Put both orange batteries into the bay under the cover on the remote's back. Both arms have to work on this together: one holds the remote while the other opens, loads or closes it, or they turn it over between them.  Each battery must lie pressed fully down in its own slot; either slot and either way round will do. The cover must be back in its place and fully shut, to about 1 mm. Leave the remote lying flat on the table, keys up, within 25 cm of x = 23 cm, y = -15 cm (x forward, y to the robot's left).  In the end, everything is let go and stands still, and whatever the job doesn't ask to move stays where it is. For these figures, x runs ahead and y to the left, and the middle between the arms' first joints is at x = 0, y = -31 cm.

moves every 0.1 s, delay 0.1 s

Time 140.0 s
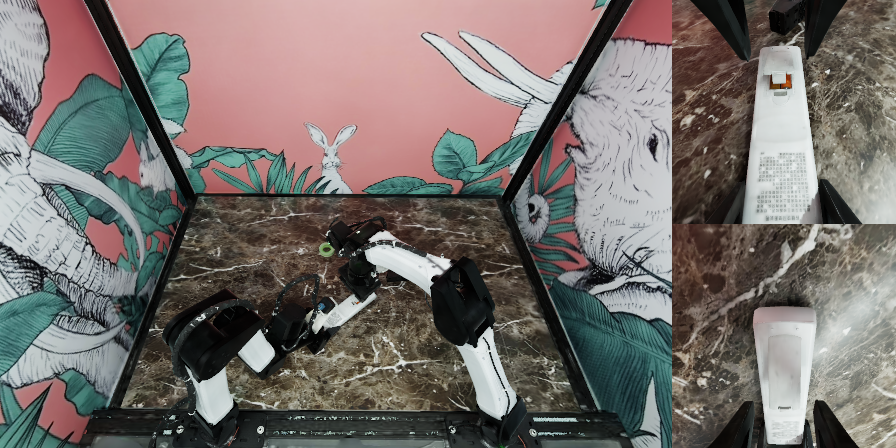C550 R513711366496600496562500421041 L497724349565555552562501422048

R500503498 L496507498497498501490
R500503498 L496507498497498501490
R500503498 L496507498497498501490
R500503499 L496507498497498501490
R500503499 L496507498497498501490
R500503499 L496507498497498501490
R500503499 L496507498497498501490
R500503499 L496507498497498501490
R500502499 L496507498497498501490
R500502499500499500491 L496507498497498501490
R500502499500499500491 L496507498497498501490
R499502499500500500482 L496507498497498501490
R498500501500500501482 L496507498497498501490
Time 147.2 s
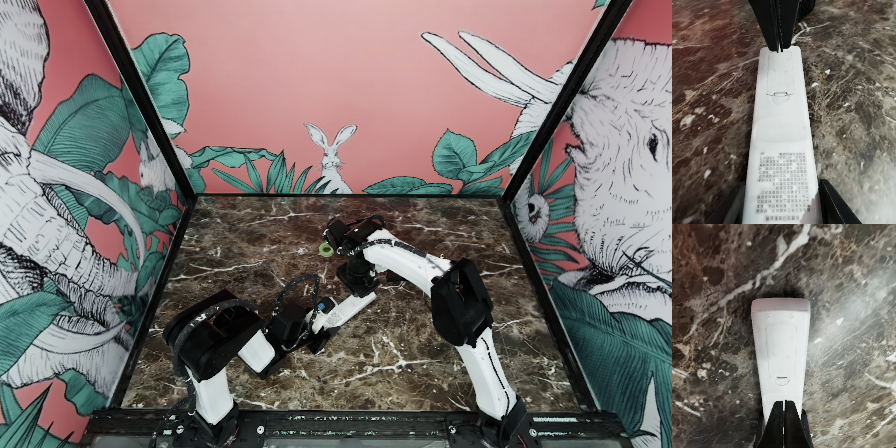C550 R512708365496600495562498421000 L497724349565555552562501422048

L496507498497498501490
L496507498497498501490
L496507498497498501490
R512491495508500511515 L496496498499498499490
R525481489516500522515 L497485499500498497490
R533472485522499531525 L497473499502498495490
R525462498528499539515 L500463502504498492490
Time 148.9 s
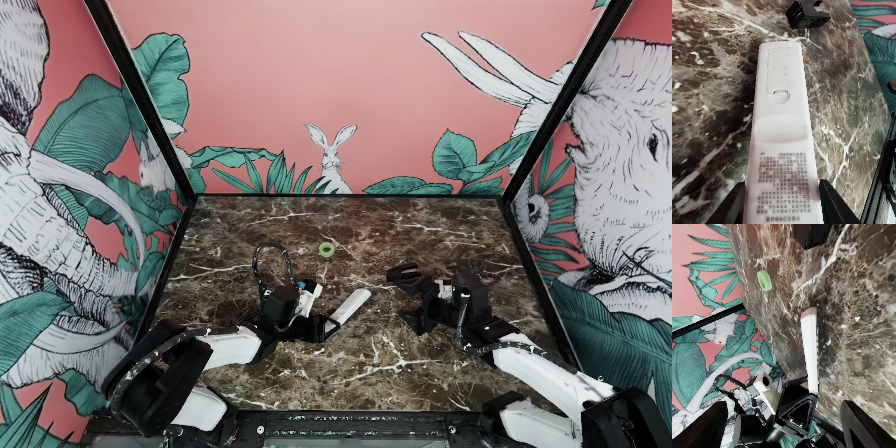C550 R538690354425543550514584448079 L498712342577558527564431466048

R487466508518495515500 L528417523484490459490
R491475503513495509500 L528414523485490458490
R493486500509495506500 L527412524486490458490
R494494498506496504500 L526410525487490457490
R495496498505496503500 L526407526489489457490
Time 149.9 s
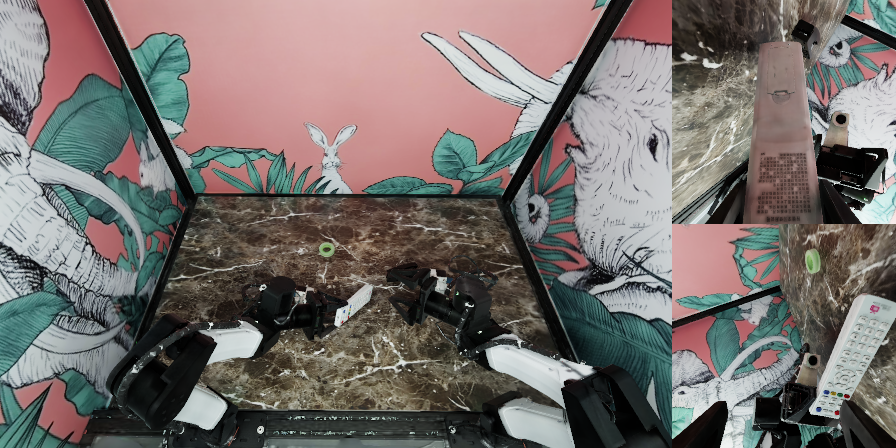C550 R533682357418522552501593463079 L506698344591534524517417554048

L514426517528502480490
L513427516529502481490
L512429516529502482490
L511434515528501483490
L508442512525500485490
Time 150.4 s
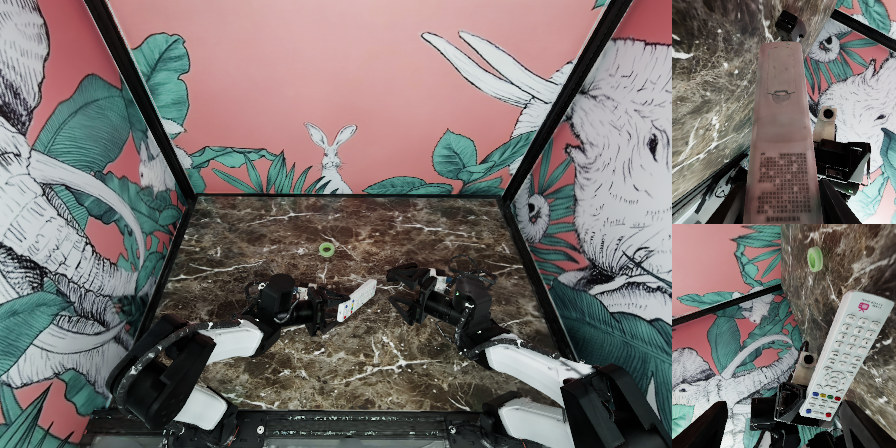C550 R533681357417521552501593464079 L507692346593528524512415551048

L506454510521500488490
L504464507517500490490
L503470507515500492490
L503475506513499493490
L502478505511499494490
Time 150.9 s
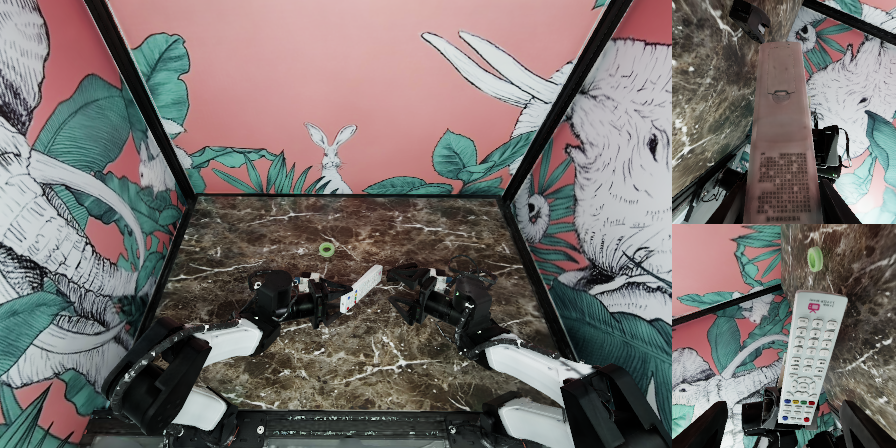C550 R533681357417521552501593464079 L509684347595518526506409542048

L501481504510499495490
L501485504508499496490
L500489503506499497490
L500493503504499498490
L500497502
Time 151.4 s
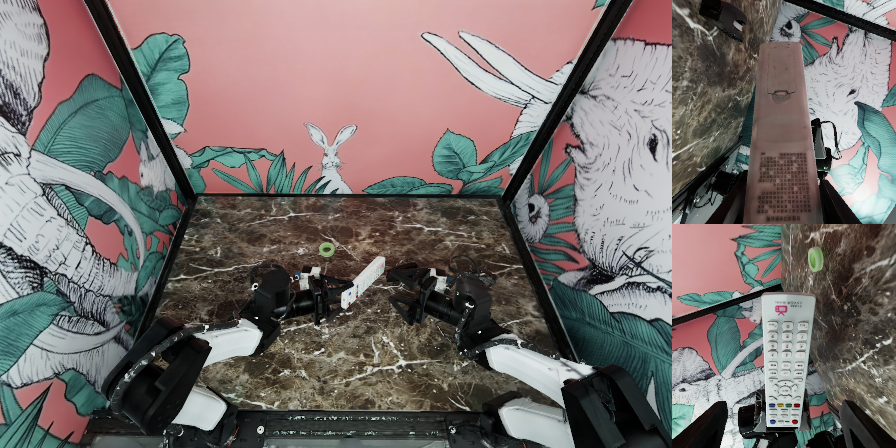C550 R533681357417521552501593464079 L509680348595512527502406534048

hold
L499502501
L499503501
L499503500
L499503500
L500503500
L500503500
L500503500
L500503500
L500503499
R487501510501498501500 L500503499
R474503519501496502500 L500503499
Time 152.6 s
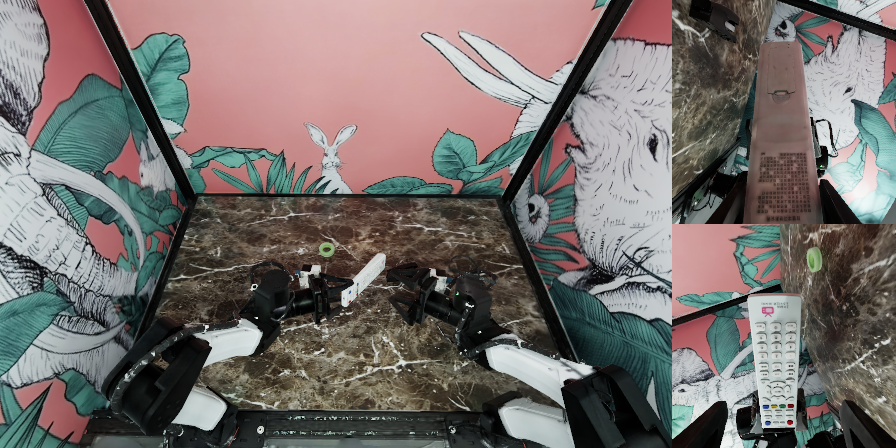C550 R533682357417522552501593463079 L509678348595510528501405532048

R465502525502495503500 L500503499
R462494526505495504500 L500502500
R468487522506497505500 L500502499
R473486519506499505500 L500502499
R483489512504500505500 L500502500
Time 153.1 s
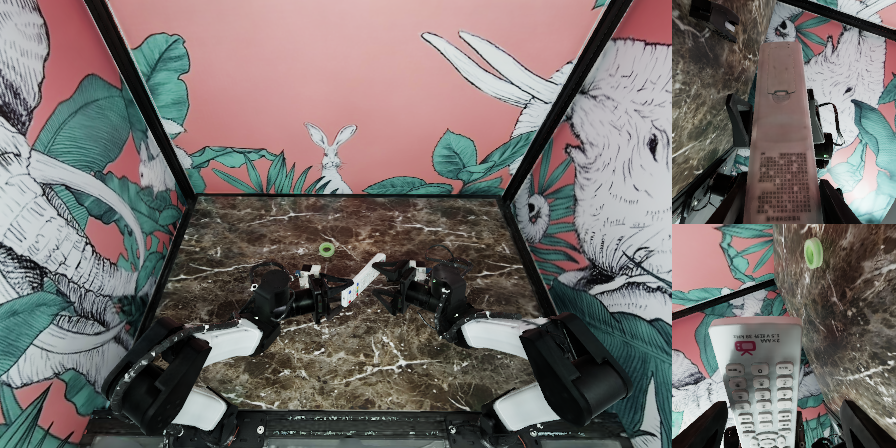C550 R523686365415523547504593463079 L509678348595510528501405532048

R489492506502500504500 L500502500
R494493504501500503500 L500502500
R494494503501500503500 L500502500
R494494502501500503500 L500502500
R494494502
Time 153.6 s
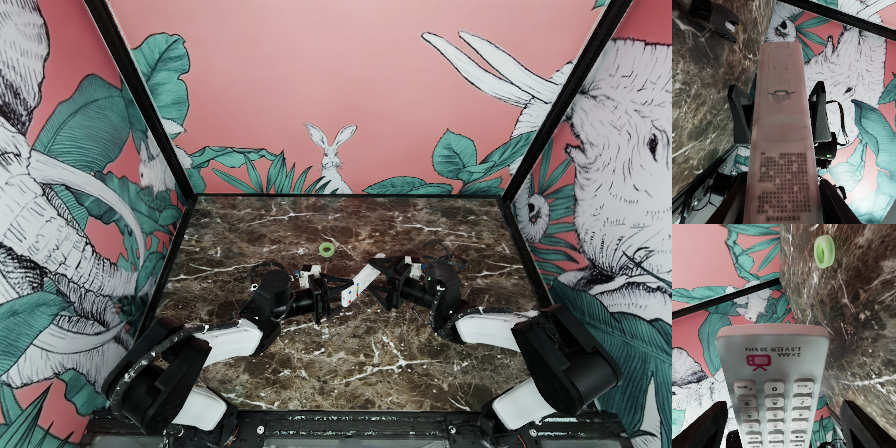C550 R521685367415521548503593464079 L510679348595510528501405532048

R495496502
R497497502
R499499501500500501460
R499500500500500500460
R499500499500500500460
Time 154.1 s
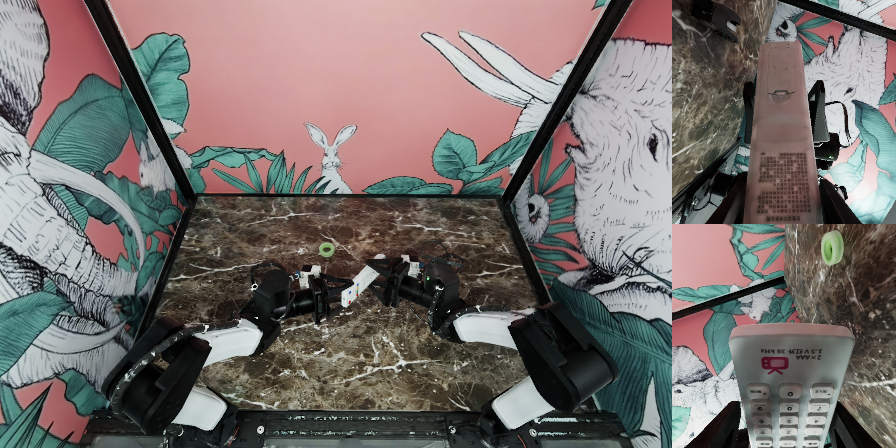C550 R519684368414519548501594465054 L509679349595510528501405532048

R499498499501500500460 L499503500
R499499499501500500460 L499502500
R499499499501500500460 L500503500
R500499500 L499502500
R500499499 L499502500
L499502500
L500502500
L500502500
L500502500
L500502500
L500502500
L500502500
L500502500
L500502500
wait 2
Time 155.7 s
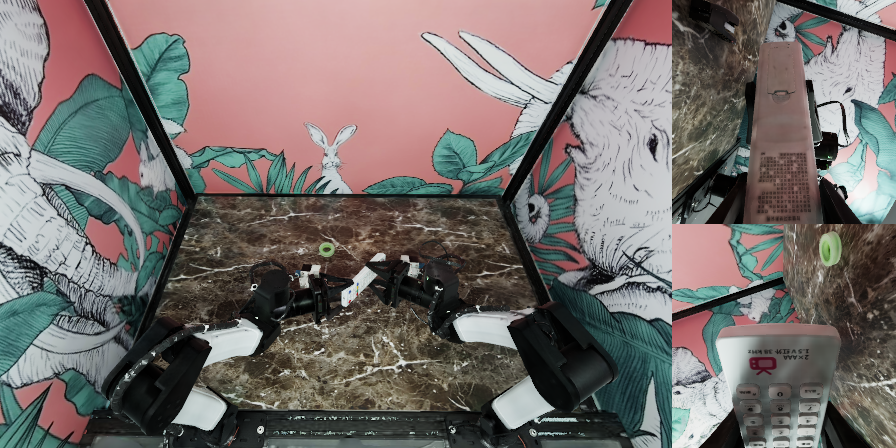C550 R519684368414519548501593464048 L509678349595510528501405532048

L500502500499500501529
L500501500499500500529
L500501500499500500525
R502501501 L500497500
R503502501 L500495500
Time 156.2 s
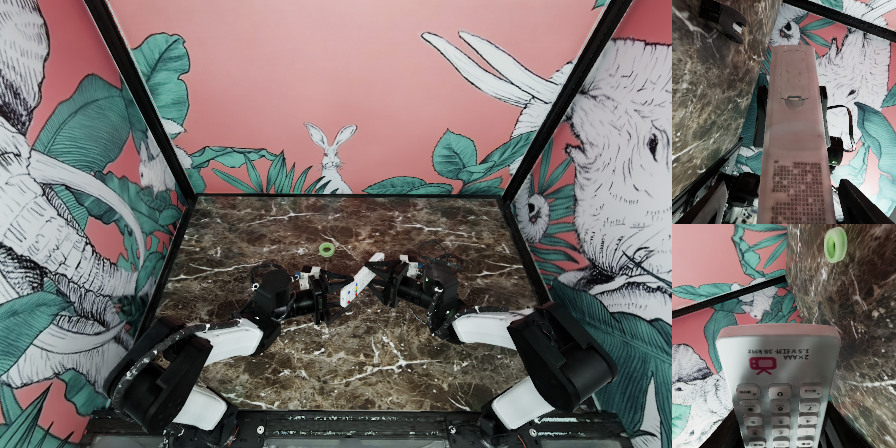C550 R518683367414517548500594466048 L509680349595512528502406534076

R503502501 L500495500
R502502501 L481493494
R501502500 L463491488
R501502500 L450491485507501506500
R501502500 L450494483512504512500
R501502500 L461503484517507522500
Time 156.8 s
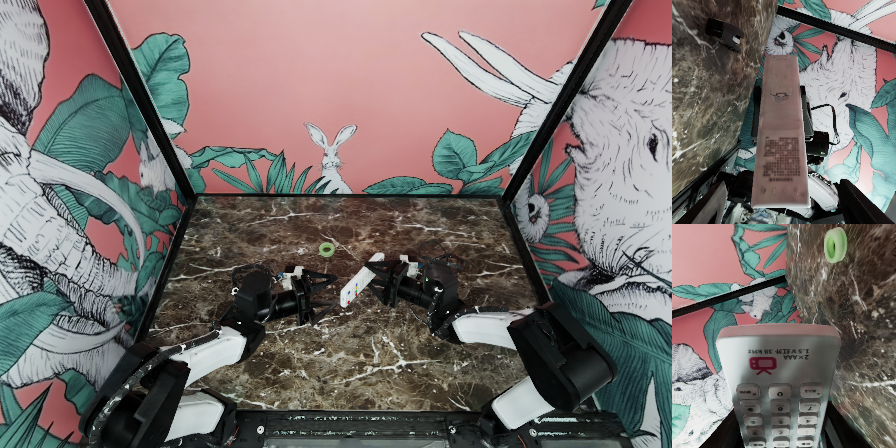C550 R518683367414518548501594466048 L498676348594511533501404530076

L470514486519509530500
R499509498494499488490 L477516489521510534500
R497517495488498477490 L477516491524509536500
R494521494484497468490 L474517491525508537500
R493526492481496463490 L472517493527506538500
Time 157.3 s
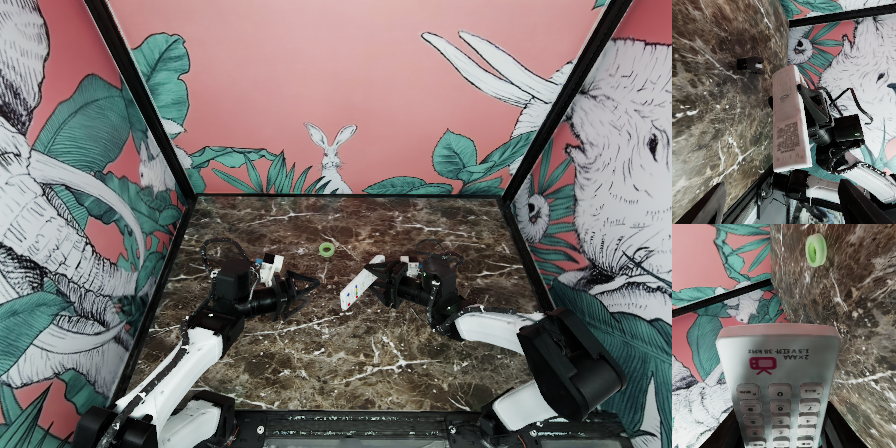C550 R518684367416530546511591461048 L486676346588533534534406502076

R496540486477496459490 L470514496528506539500
R501551481474496456490 L470511498529505539500
R505558479472497454490 L469509501529505539500
R507558477472497453490 L468507502530504539500
R510552476473497453490 L469505503530504539500
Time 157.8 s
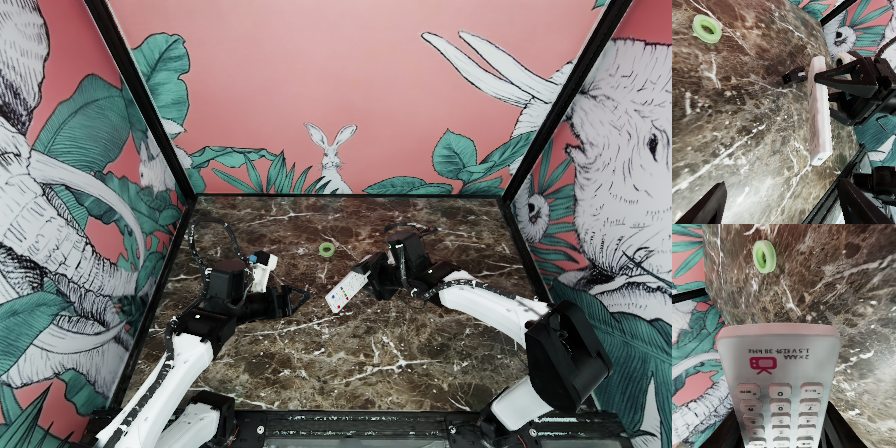C550 R512690367436570531549568446048 L476681345570555545570435471076

R512546476474497454490 L469503504530505539500
R514545475475498455490 L470504504530505539500
R517545474476498455490 L469507504529504539500
R520549473479498461490 L477509502520503529500
R522550474482499466490 L485506503512502519500
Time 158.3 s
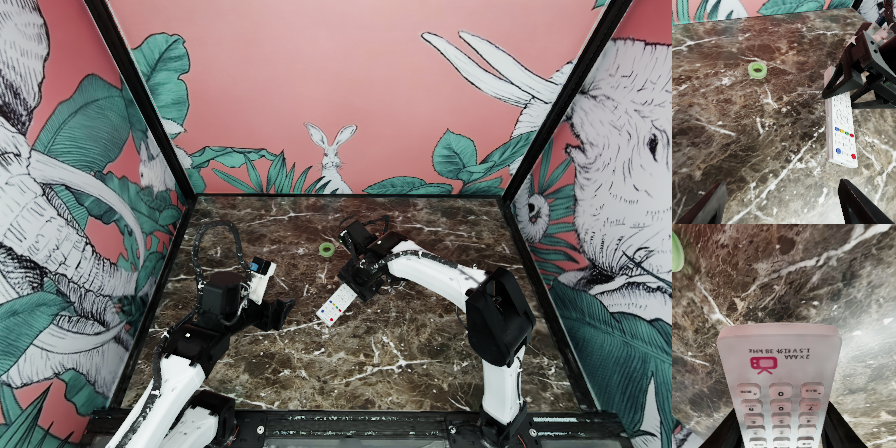C550 R507703365474596508574525438048 L465682346548560564586484451076

R524548477486501475490 L492501504507501510500
R520543482490501483490 L496502502503501506500
R515534487494502489490 L498502501502501504500
R513530488495502491490 L499501501502501503500
R512530488495502491490
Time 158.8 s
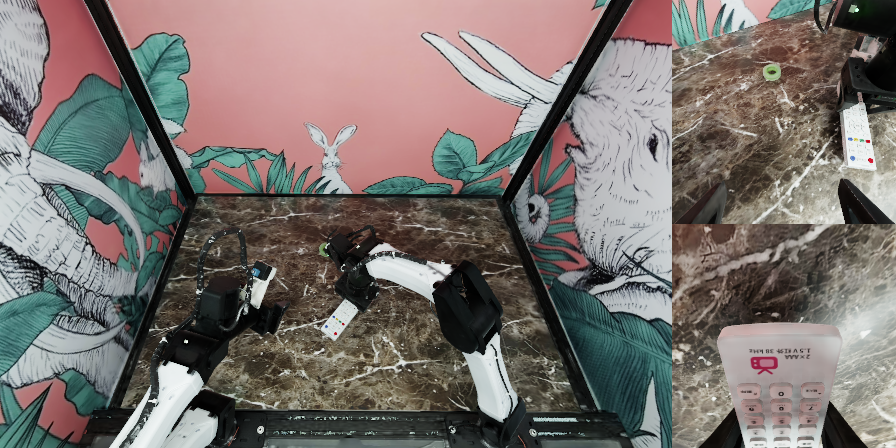C550 R510715361492600498578506438048 L463682347542560568586497449076

R511530489495502491490
R511527488495501491490
R512523487494501491490
R512519487494502492490
R512518486494502491490
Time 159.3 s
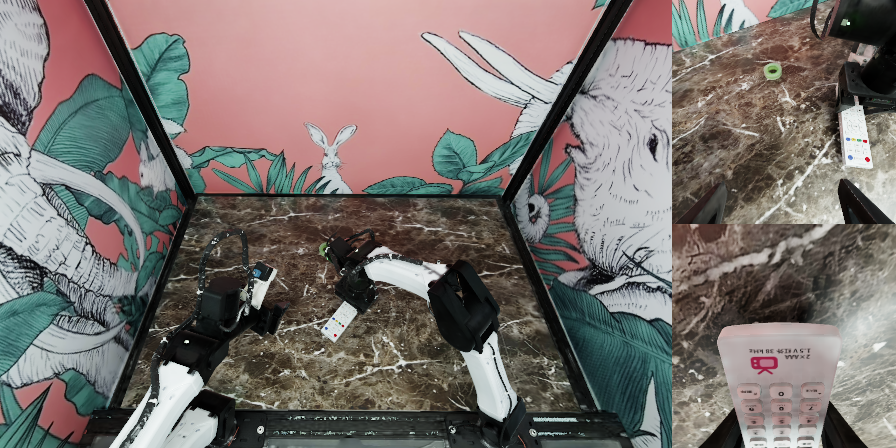C550 R510719362492600499578506438048 L462683347541561568586499449076

R512518486494502491490
R513518486494502491490
R511515487495501492490
R510509489496501494490
R506503493497501496516
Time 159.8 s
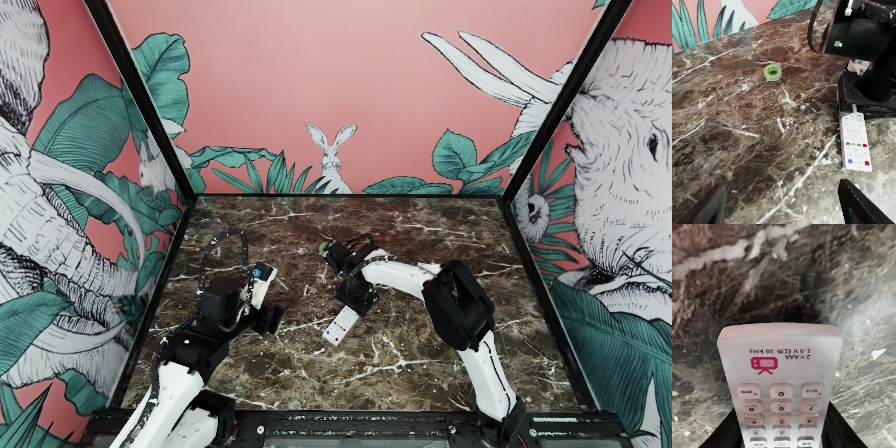C550 R511723360496600497578501437048 L462682347541560568586499449076

R506503494497501497516
R505502495498500498515
R501501499
hold
hold
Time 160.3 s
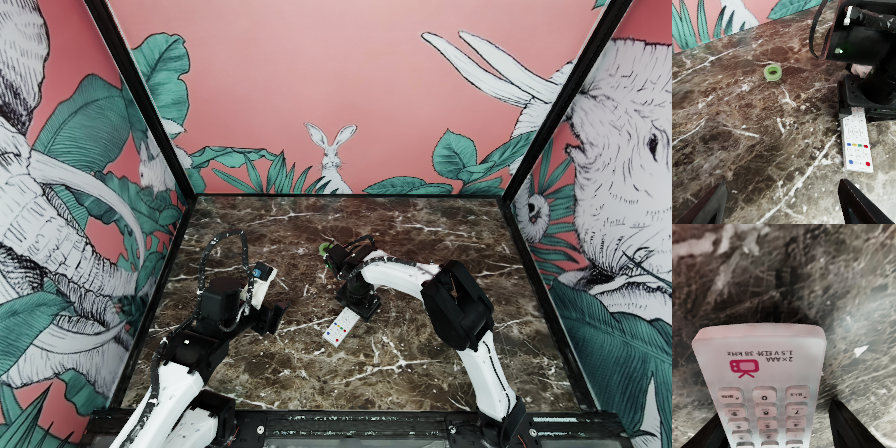C550 R513724358499600494577497437063 L462682347541560568586499449076

R499487501
R499473501
R499465501
R497458503
R497465503502500502500
R497472503503500503500
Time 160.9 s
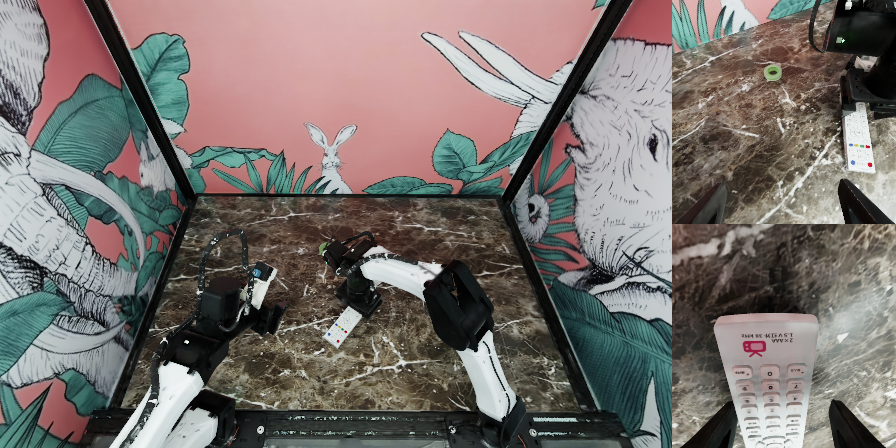C550 R513719358501600492577494437063 L462682347541560568586499449076

R507478516503500503494
R515480529504500504494
R518480536504499504492
R521483539504499504500
R512486527504498503470
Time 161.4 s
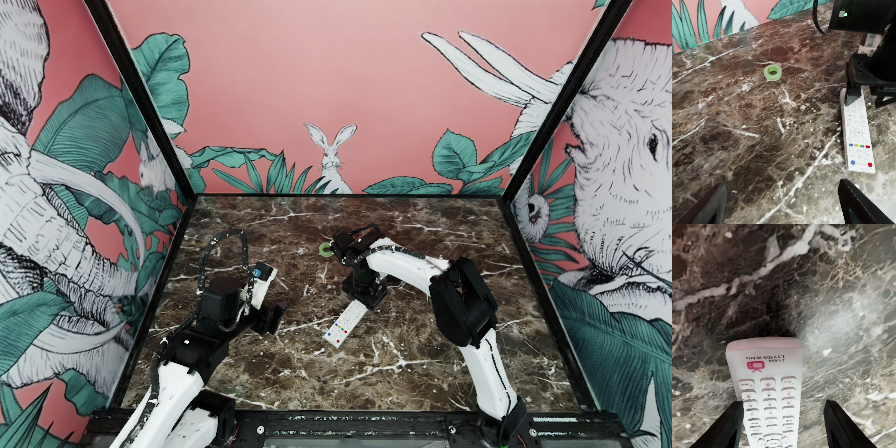C550 R518716363501600492576494435055 L462682347541560568586499449076

R504490515503497503472
R499493508502497502485
R497493506502497502500
R497493507502498502500
R497493507502498502500
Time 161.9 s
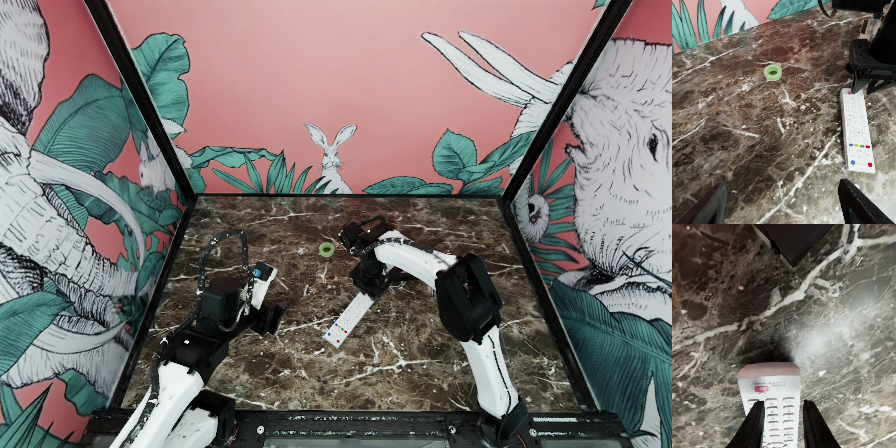C550 R521715367501600493576495436026 L462682347541560568586499449076

R497502506502498502500
R498513504
R499522502
R500529501
R500525500
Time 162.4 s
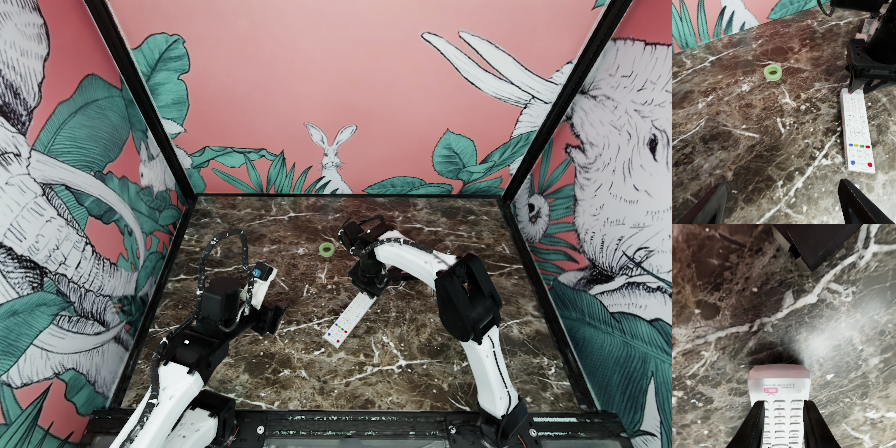C550 R521716368499600494578497437026 L462682347541560568586499449076

R498516502
R499513500
R500513500
R500513500
R500513500
R500513500
R500513500
R500509500
R500504500
R500500500
R500495500
R497482498500501501507
R494470495500501501507
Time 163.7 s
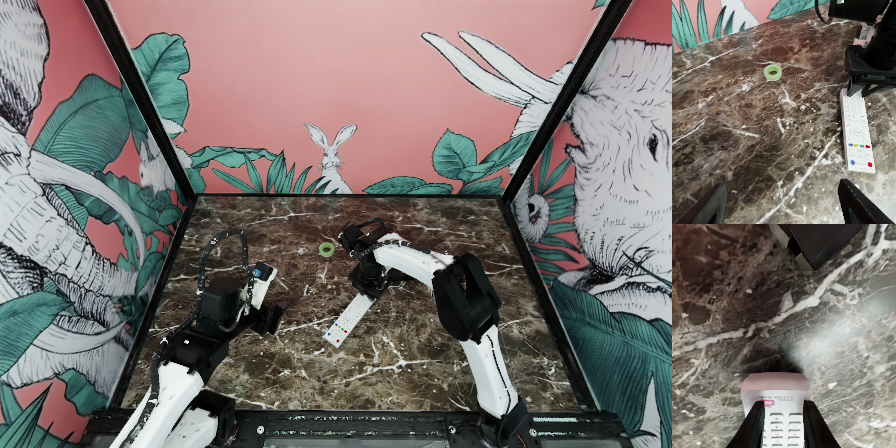C550 R521718368500600494578497437027 L462682347541560568586499449076

R486467485500501501528
R480469475500501501524
R478473468500501501528
R479472471501502502516
R488474483502504502508
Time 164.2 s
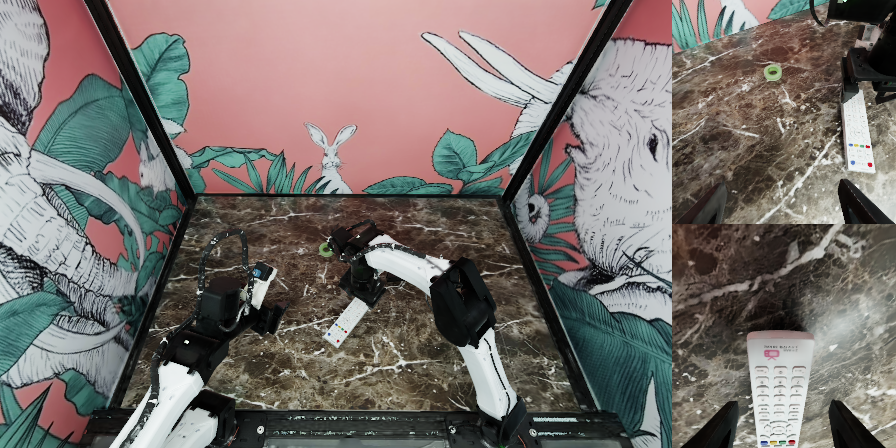C550 R514713362501600493580495440067 L462682347541560568586499449076

R496477493502505502500
R500481498502504502500
R500481500502504503500
R499481500502503503500
R499481500502503503500
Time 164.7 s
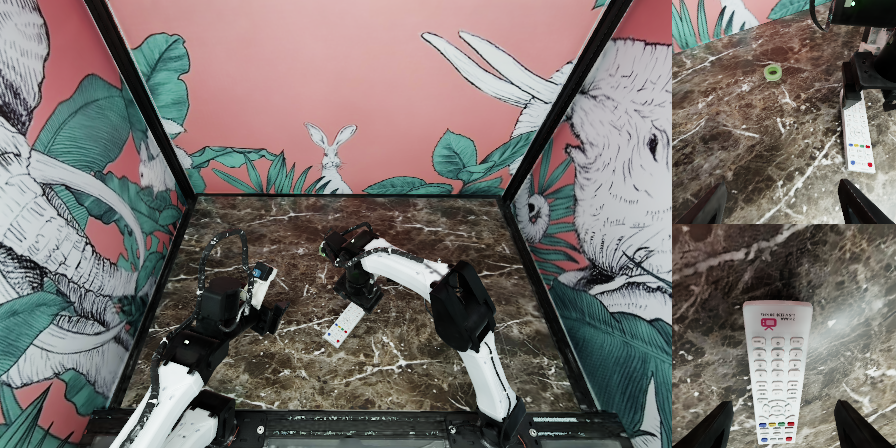C550 R513711359502600492579494439071 L462682347541560568586499449076

R499483500502502503500
R499488501502501502500
R499495500
hold
R500502500
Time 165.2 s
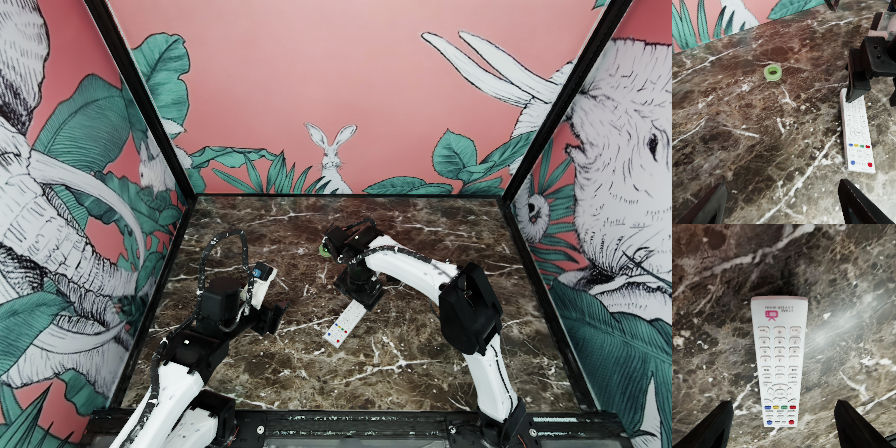C550 R513706359499600495578498437071 L462682347541560568586499449076

R500502500
R499502500
R499502500
R500502500
R500503500
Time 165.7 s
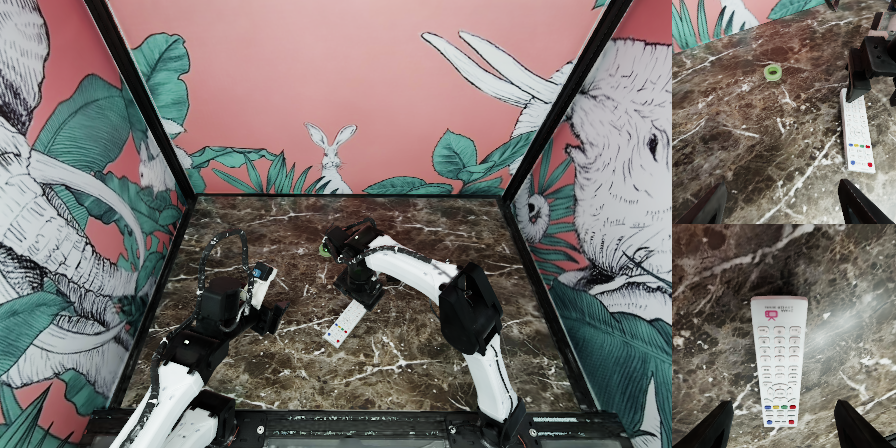C550 R513706359499600495578498437071 L462682347541560568586499449076

R500503500
R500502500
R500502500
R500502500
R500502500
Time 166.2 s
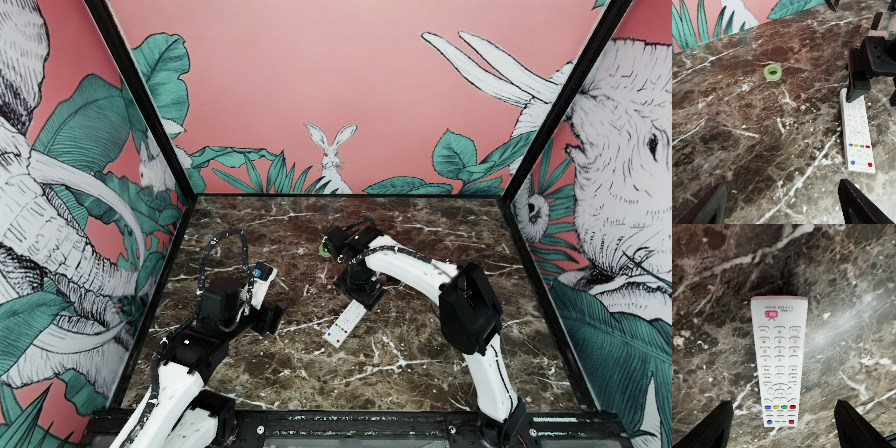C550 R513706359499600495578498437071 L462682347541560568586499449076

R500502500
R500502500
R500502500
